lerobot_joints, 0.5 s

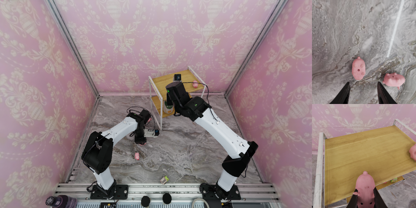R joints 44 102 118 -51 36 23, 405 -53 376, 88 3 -48, 4 -100 1, 22. L joints -29 102 74 -61 4 55, 274 139 78, -2 -7 -100, -99 -10 3, 43. Camera -101 42 906, 63 1 -77, 0 -100 -1
{"right_j1.pos": 44.4, "right_j2.pos": 102.4, "right_j3.pos": 117.6, "right_j4.pos": -51.4, "right_j5.pos": 36.0, "right_j6.pos": 22.6, "right_grip.pos": 24, "left_j1.pos": -29.1, "left_j2.pos": 101.6, "left_j3.pos": 73.8, "left_j4.pos": -61.3, "left_j5.pos": 4.1, "left_j6.pos": 54.8, "left_grip.pos": 46}

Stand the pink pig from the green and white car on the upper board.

{"right_j1.pos": 44.1, "right_j2.pos": 102.6, "right_j3.pos": 118.9, "right_j4.pos": -51.2, "right_j5.pos": 37.6, "right_j6.pos": 23.7, "right_grip.pos": 0, "left_j1.pos": -29.6, "left_j2.pos": 102.7, "left_j3.pos": 74.7, "left_j4.pos": -60.4, "left_j5.pos": 3.3, "left_j6.pos": 56.2, "left_grip.pos": 47}
